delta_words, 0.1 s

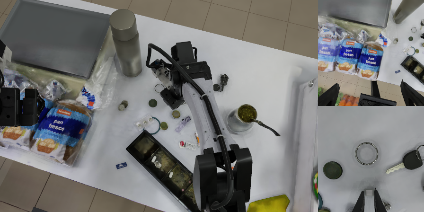R 45 759 331, -17 97 20, 74 -1 67, 13. L -282 473 193, 4 90 43, 100 -2 -5, 92. Camera 782, 0 93 37, 100 0 0

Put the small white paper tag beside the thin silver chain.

R right 3 away 3 cw 1 tipleft 2 open 16 L right 0 tipaway 0
